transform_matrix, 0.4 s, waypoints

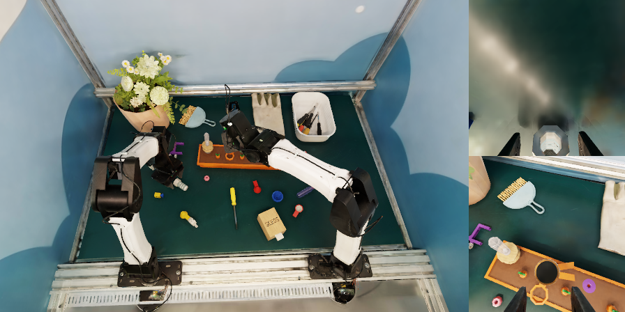R 406 25 211, 69 21 -69, 27 -96 -2, 41. L 325 253 22, -12 -17 -98, 83 -56 0, 48. Camera -88 44 935, 49 -2 -87, -3 -100 1
right matrix: 0.669 0.271 0.692 0.406 0.175 -0.962 0.207 0.025 0.722 -0.017 -0.691 0.211; gripper: 0.041
left matrix: 0.550 0.827 -0.117 0.325 0.808 -0.563 -0.173 0.253 -0.209 0.000 -0.978 0.022; gripper: 0.048

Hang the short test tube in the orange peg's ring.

right matrix: 0.670 0.271 0.691 0.405 0.175 -0.962 0.207 0.025 0.721 -0.018 -0.692 0.211; gripper: 0.042
left matrix: 0.565 0.818 -0.113 0.323 0.799 -0.576 -0.175 0.248 -0.208 0.009 -0.978 0.017; gripper: 0.049
